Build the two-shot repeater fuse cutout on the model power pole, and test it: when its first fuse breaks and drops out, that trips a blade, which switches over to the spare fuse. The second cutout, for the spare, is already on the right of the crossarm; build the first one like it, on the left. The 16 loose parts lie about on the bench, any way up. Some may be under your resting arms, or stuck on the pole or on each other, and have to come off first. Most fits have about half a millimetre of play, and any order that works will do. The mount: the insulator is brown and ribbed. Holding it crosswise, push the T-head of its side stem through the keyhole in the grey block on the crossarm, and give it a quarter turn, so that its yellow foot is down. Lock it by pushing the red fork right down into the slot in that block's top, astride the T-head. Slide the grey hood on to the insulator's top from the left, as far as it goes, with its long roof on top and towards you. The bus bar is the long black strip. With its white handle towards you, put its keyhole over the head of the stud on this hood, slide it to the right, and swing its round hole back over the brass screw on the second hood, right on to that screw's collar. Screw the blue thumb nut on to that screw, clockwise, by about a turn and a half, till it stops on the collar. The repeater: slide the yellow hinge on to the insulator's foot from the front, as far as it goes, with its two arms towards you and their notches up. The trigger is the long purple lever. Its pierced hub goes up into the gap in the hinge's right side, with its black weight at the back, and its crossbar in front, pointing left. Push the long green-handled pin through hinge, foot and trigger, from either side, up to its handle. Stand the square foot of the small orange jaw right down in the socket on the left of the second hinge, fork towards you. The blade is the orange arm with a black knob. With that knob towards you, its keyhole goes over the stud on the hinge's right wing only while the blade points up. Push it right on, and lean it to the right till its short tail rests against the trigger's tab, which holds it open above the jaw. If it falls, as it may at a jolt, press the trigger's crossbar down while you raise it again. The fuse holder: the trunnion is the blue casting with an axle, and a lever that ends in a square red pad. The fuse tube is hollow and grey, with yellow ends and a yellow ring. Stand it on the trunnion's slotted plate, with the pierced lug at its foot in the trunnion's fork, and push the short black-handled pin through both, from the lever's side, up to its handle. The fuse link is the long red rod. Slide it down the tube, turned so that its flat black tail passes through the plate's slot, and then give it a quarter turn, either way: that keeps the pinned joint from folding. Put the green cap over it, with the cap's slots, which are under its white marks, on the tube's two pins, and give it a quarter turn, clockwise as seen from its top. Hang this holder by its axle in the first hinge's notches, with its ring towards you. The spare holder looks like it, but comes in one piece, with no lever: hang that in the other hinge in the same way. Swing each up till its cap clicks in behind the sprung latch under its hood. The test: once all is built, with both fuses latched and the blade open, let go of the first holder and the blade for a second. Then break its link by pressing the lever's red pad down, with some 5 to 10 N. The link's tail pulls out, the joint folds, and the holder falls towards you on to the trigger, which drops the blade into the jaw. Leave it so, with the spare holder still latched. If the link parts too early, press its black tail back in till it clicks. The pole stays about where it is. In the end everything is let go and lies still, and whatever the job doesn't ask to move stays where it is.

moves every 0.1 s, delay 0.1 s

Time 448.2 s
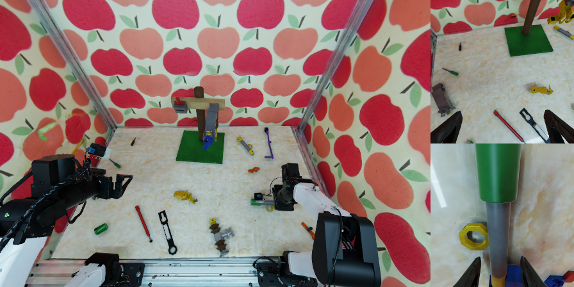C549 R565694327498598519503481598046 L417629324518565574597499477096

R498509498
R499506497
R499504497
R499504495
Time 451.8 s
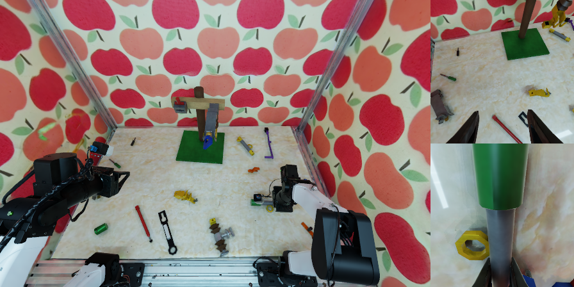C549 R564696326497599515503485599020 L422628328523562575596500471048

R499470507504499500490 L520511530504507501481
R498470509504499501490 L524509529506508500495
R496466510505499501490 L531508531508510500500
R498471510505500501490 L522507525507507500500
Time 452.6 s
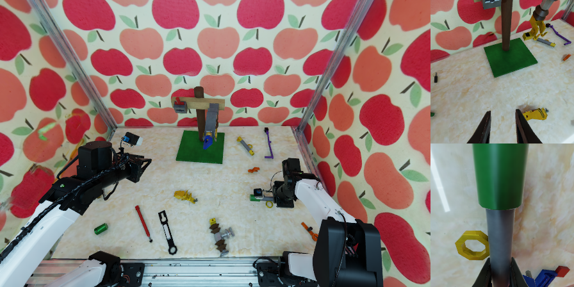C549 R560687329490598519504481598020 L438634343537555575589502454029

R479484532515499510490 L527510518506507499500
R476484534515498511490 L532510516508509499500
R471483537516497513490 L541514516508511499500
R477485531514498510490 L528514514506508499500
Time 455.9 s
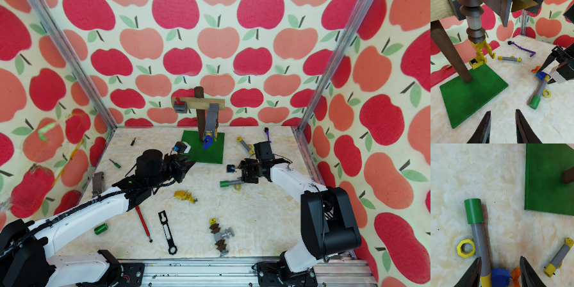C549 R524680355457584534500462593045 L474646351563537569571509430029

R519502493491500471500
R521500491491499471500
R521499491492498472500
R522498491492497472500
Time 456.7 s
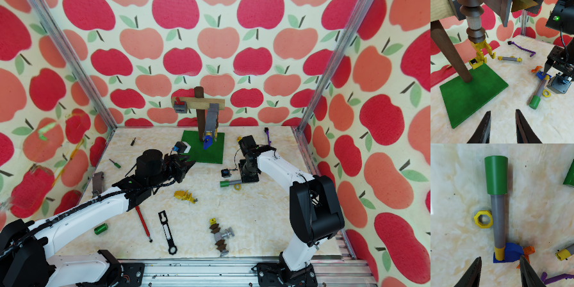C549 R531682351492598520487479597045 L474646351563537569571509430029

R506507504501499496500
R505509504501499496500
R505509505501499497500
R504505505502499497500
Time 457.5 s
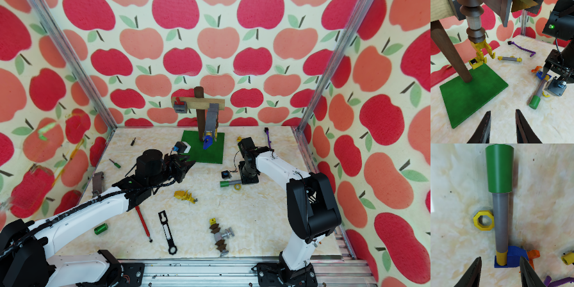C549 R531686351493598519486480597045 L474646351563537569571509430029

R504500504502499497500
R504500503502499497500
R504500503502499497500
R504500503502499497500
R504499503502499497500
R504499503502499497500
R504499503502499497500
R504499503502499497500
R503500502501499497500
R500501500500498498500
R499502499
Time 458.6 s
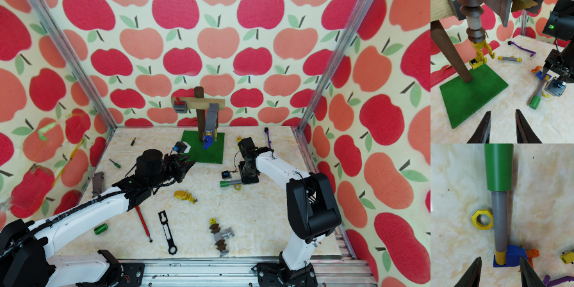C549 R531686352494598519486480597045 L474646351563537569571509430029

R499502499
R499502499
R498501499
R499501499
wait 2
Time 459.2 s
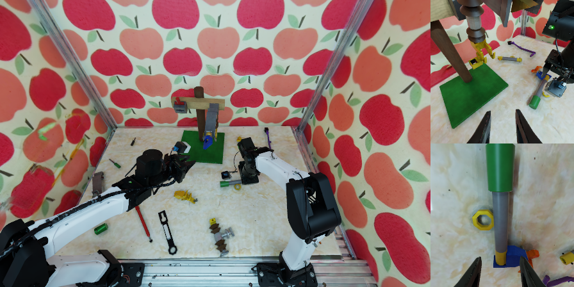C549 R531686352494598519485480597045 L474646351563537569571509430029

hold
R500508501499500500500
R500515503
R499519505
R499518505
R498513507501500502500
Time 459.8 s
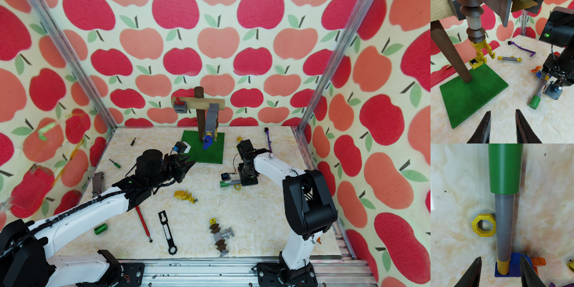C549 R531691352495598517485483597045 L474646351563537569571509430029

R499509507
R498508506
R498507504
R498507504
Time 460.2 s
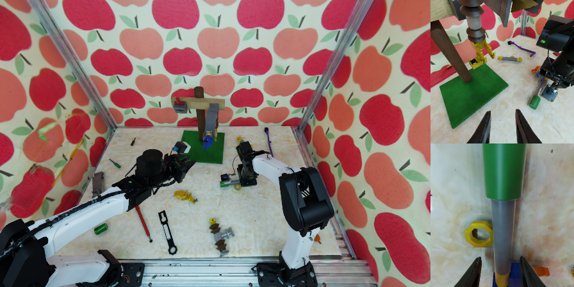C549 R531694353495598518484482597045 L474646351563537569571509430029

R498508504
R498507504
R498505502
R498502502
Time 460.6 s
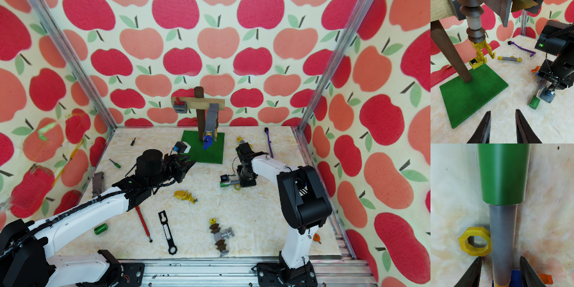C549 R531696353495598518484481597045 L474646351563537569571509430029

R498500501
R499500501
hold
hold
R499500500499500501460
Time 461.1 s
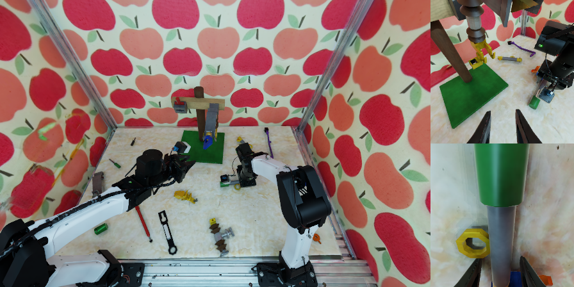C549 R531696354494598518484481597045 L474646351563537569571509430029

R499501500499500501460
R499500500499500501475
R499500500499500501481
R499500500499500501481
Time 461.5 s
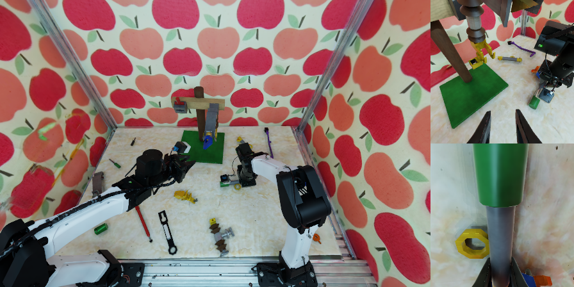C549 R531696354494598519484481597020 L474646351563537569571509430029

R499500501500500501481
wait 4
R499486499
R499472499
R497462502500500503490
R494453506503501505490
R485460514509501513490
R478468518513502519490
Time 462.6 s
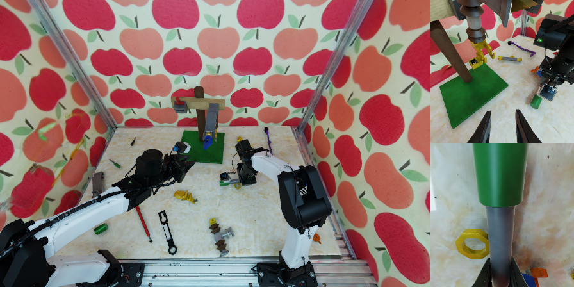C549 R529690354492598516484483597020 L474646351563537569571509430029

R473476521515502524490
R470480523516502527490
R468476524517501529490
R466469527520500531490
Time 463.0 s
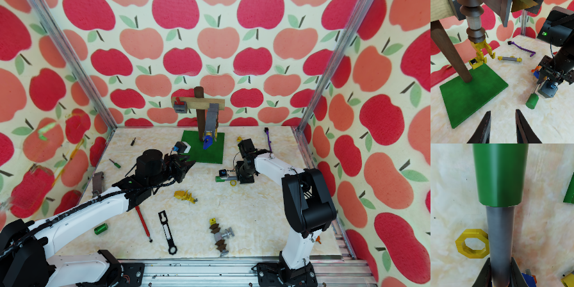C549 R523691355473594521489475596020 L474646351563537569571509430029

R465461527522498531490
R465456527523497532490
R466451524523495532490
R468448521523494532490
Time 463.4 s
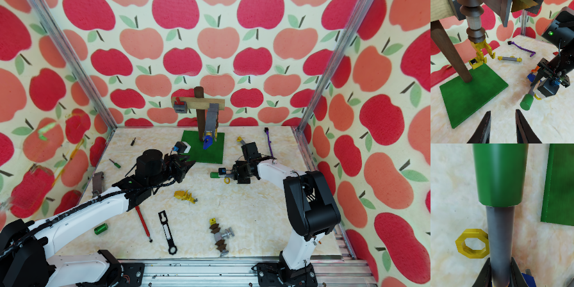C549 R516689358450581531496462592020 L474646351563537569571509430029

R469443517523492531490
R470440513523491531490
R472437508524489531490
R474435504524488530490
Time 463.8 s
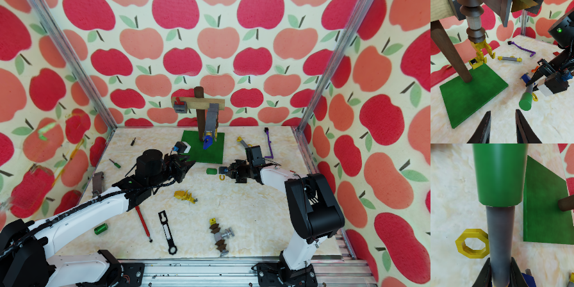C549 R509683359431563536501451587020 L474646351563537569571509430029

R476432500525486529490
R476430499525485529490
R473427497525483528490
R471426496524482528490
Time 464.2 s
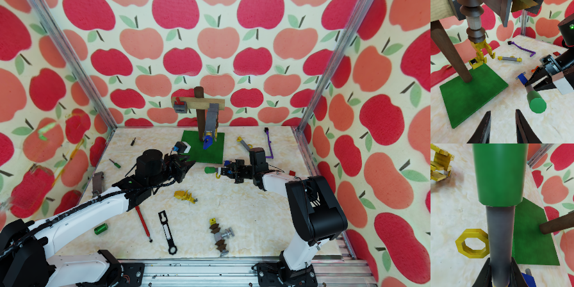C549 R503674358415540534504441581020 L474646351563537569571509430029

R469428494523480526490
R470435492521479524490
R476451492516483518490
R479453490516483516490
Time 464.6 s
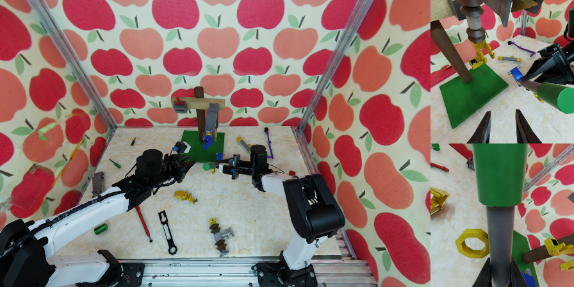C549 R496663356404517523506433574020 L474646351563537569571509430029

R482452490516484514490
R482452490517484513490
R486459492515488510490
R491468498512492508490
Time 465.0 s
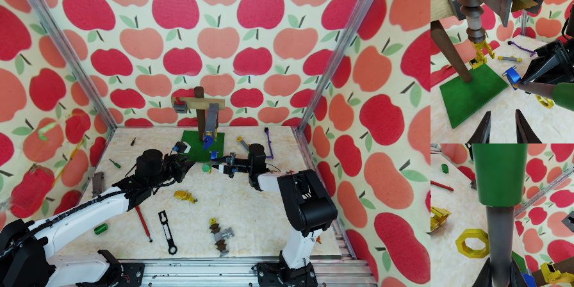C549 R492657354401506511503428569020 L474646351563537569571509430029

R496474505510496505490
R498477510508498504490
R499478511508499504490
R500479511507499503490
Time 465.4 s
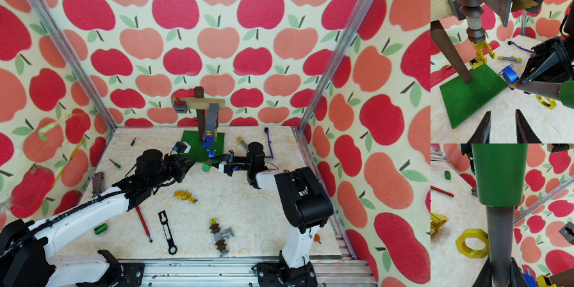C549 R491655355400503507502426567020 L474646351563537569571509430029

R501481512507500503490
R502481512506501503490
R502482510506501502490
R502483507506501502490
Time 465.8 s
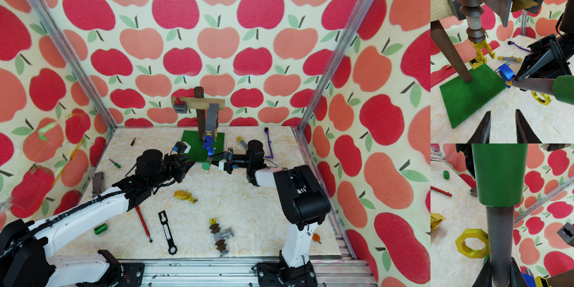C549 R491654357400503507502426567020 L474646351563537569571509430029

R501482506506501502490
R501483505506501502490
R501483505506501502490
R501483505506501502490
R501483505506501502490
R501483505506501502490
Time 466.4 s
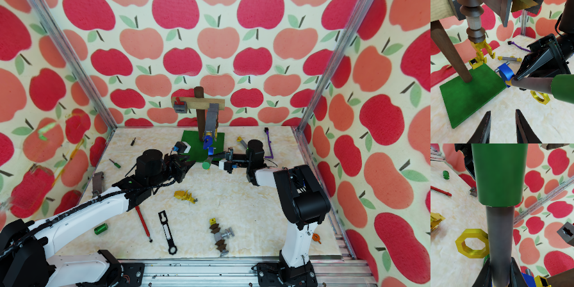C549 R491654357400503506502426567020 L474646351563537569571509430029

R501484505506501502490
R502487503505501502490
R501490501503501502490
R501492500
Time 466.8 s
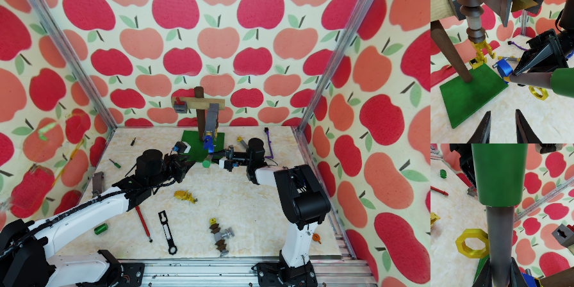C549 R491652358400501507503424565020 L474646351563537569571509430029

R500493500
R500494500
R500494500
R501495500
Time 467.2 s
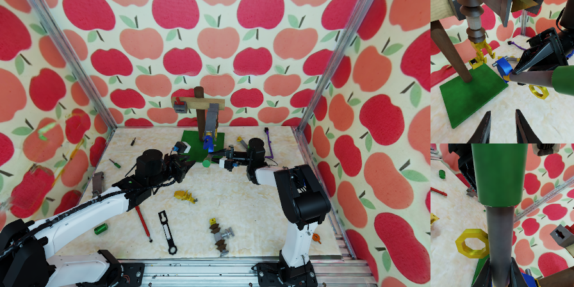C549 R491651358400501507504423564020 L474646351563537569571509430029

R500495500
R500495500
R500495500
R500495500
R500495500
R500495500
R500496500
R501497500
R501497500
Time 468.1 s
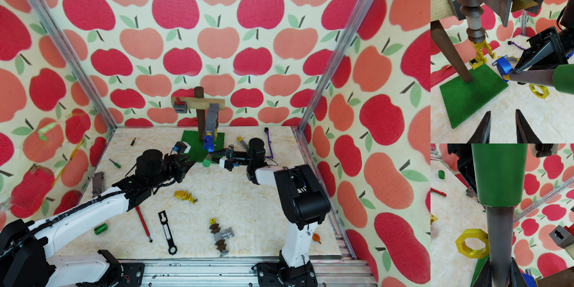C549 R491651358400500507504423564020 L474646351563537569571509430029

R501497500
R500497500
R500497500
R500497500
R501497500
R500497500
R500497500
R500497500
R501497506
R502497512
R502497512
R502501513
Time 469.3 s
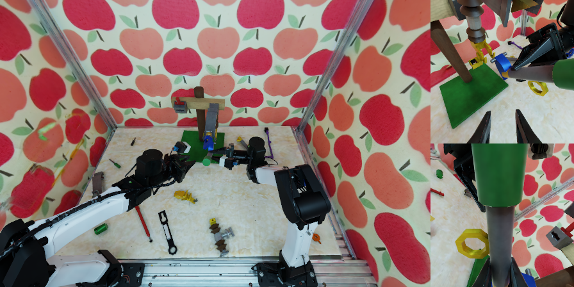C549 R491647360400499508506421561020 L474646351563537569571509430029

R501509512496499499490
R501512512495498499490
R501512510495499499490
R501511509495499499490
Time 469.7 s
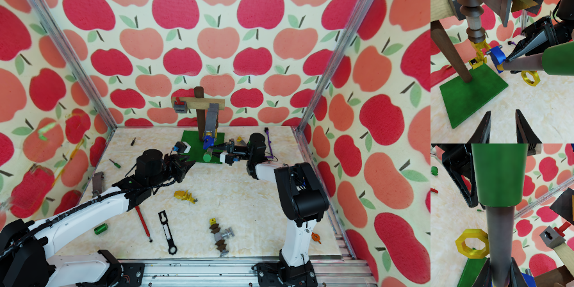C549 R491647364400499508506420560020 L474646351563537569571509430029

R501510508495499499490
R501509510496499499490
R501510509495499499490
R501511507495499499490
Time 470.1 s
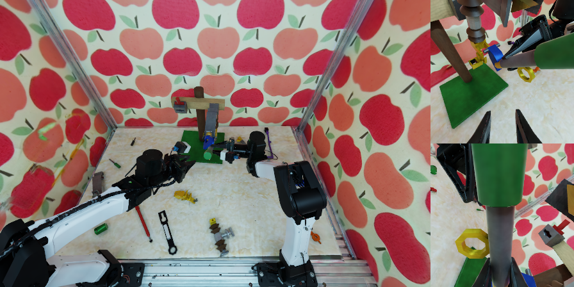C549 R492647366400498507506420560020 L474646351563537569571509430029

R500512504495499499490
R500511502495499499490
R500511502496499499490
R500511502496499499490
R500511502496500499490
R500510503496500499490
R500510503496500499490
R500511503496500499490
R500510503496500499490
R500510503496500499490
R500510503496500499490
R500510503496500499490
R500511503496500499490
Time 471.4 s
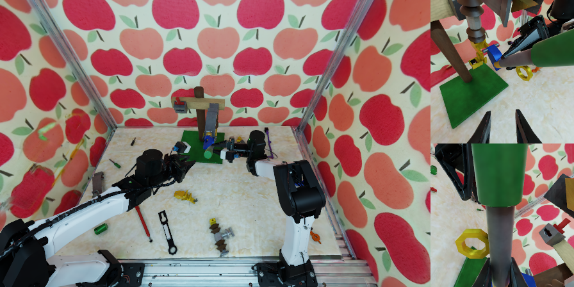C549 R492647366400499507505421561020 L474646351563537569571509430029

R500510503496500499490
R500507503
R501504502
R501502502
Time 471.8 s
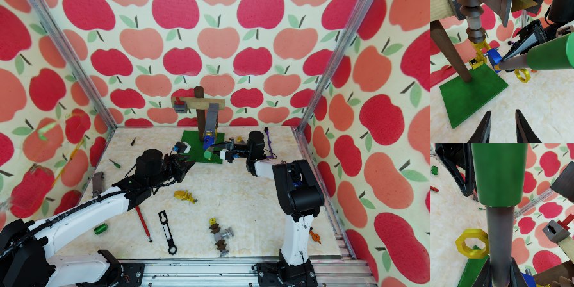C549 R492649367400500507505423564020 L474646351563537569571509430029

R501503501
R500503501
R500503501
R500503501
R500503501
R500503501
R500503500
hold
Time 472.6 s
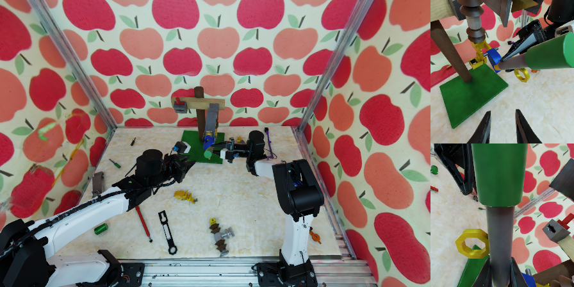C549 R492650367400500507505423564020 L474646351563537569571509430029

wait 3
R500500500
R501500501
R501500502
R501500503
R500500503
R500500502
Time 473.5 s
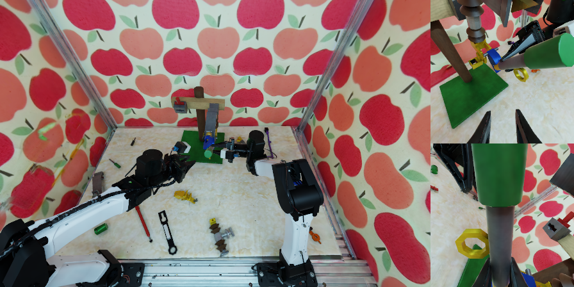C549 R492650368400500507505424564020 L474646351563537569571509430029

R500500503
R500499505
R500499504
R500499502
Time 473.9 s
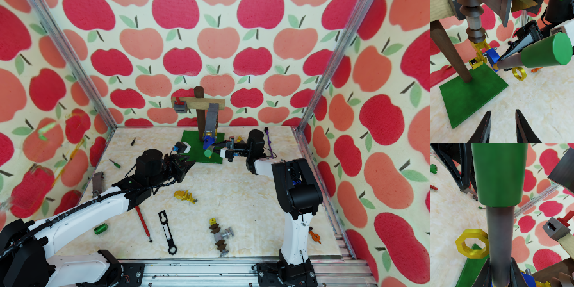C549 R492650369400500507505423564020 L474646351563537569571509430029

R500500500
hold
R500500503
R500500506
R500500506
R501500503
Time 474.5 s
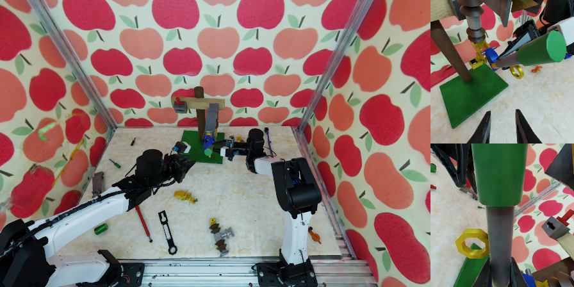C549 R492650371400500507505423564020 L474646351563537569571509430029

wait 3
R500503501
R500506502
R500510503
R500511503
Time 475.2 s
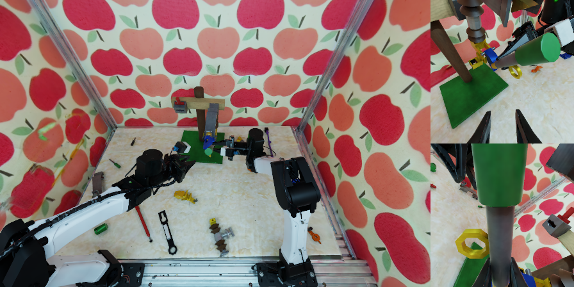C549 R492651371400500507504424565020 L474646351563537569571509430029

R500509503
R500507502
R500507502
R500508502
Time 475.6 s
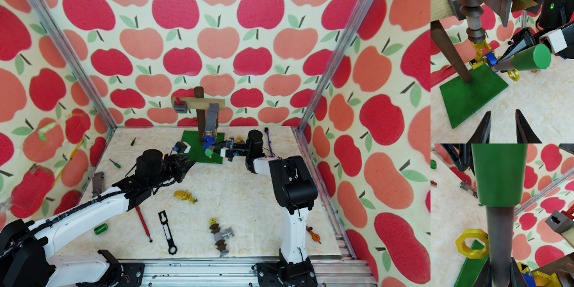C549 R492655372400500507505424565020 L474646351563537569571509430029

R500508502
R500508502
R500505501
R500502500
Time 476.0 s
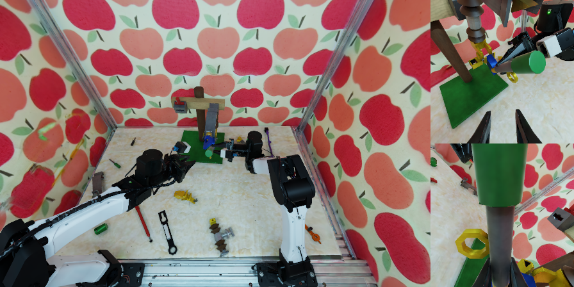C549 R492657373400500507505424565020 L474646351563537569571509430029

hold
hold
R500497499495499502490
R500494499488499502490
R500491499482499503490
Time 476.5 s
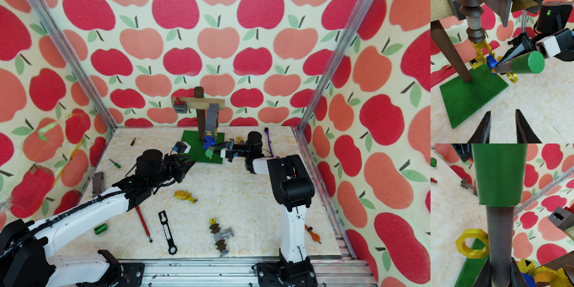C549 R492656373400500507505426567020 L474646351563537569571509430029

R500490500479500503490
R500489500476500502490
R500488501474500502490
R500487501472501502490
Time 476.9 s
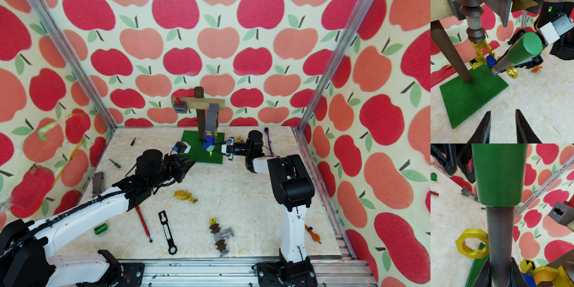C549 R492654373400498505505438578020 L474646351563537569571509430029

R500487502471501502490
R500487503471502502490
R500487503470501502490
R500490503477502501490
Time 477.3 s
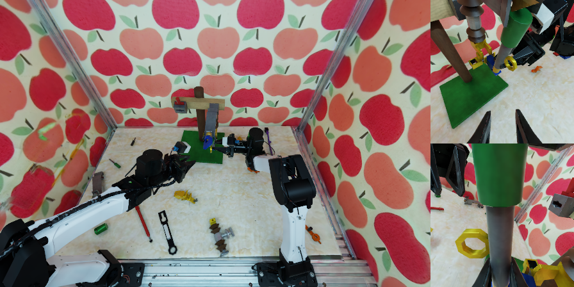C549 R492651374400498505505455589020 L474646351563537569571509430029

R500492502481502501490
R500495501487502500490
R500496500490502500490
R500496500491502500490
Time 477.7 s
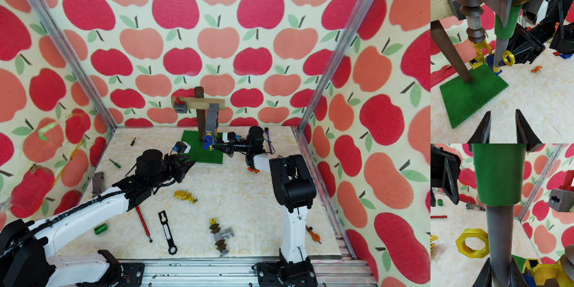C549 R492650374400498505505463593020 L474646351563537569571509430029

R500497500491502500490
R500497500492502500490
R500497500492502500490
R500497500492502500490
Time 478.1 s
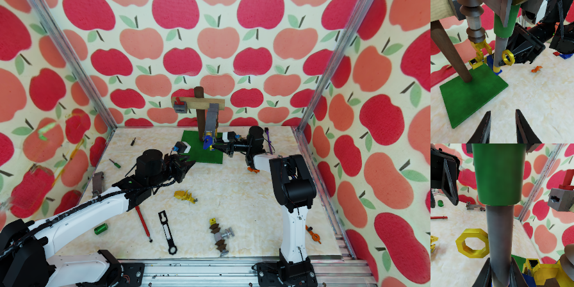C549 R492650374400497505505465593020 L474646351563537569571509430029

R500498499493502499490
R500498499494502499490
R500498499494502499490
R500498499494502499490
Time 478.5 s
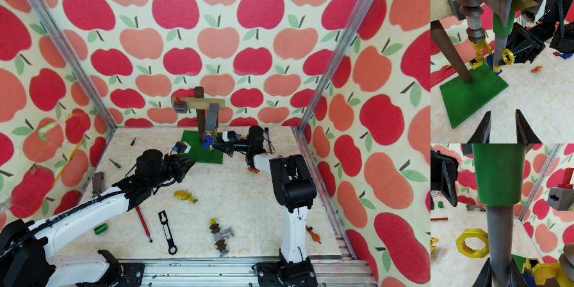C549 R492650374400498505506466594020 L474646351563537569571509430029

R500498499495502499490
R500498499495502500490
R500498499495502500490
R500498499495502500490
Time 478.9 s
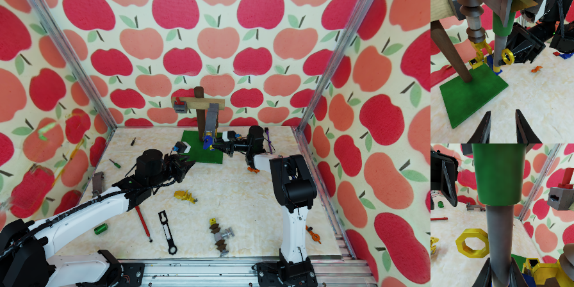C549 R492650374400498505506466594020 L474646351563537569571509430029

R500498499495502500490
R500499499497501500490
R500500499500500500490
R500500500500500500518
R500500500500500500518
R500500500500500500516
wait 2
